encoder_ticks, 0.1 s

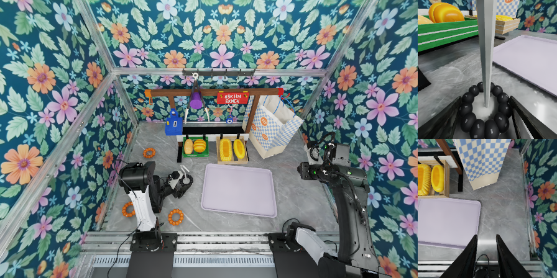R joints -13 55 69 -69 -9 -10, 232 -334 256, 56 1 -83, 0 -100 -1, 33. L joints 5 115 9 81 52 22, 283 194 27, 59 -75 -29, -78 -62 0, 75. Camera -127 72 901, 63 -1 -78, 0 -100 1
1896,2678,2834,1262,1948,1932,33,2100,3359,2152,2967,2639,2297,75

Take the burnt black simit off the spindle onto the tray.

1896,2678,2834,1262,1948,1932,32,2106,3308,2152,2911,2648,2301,71
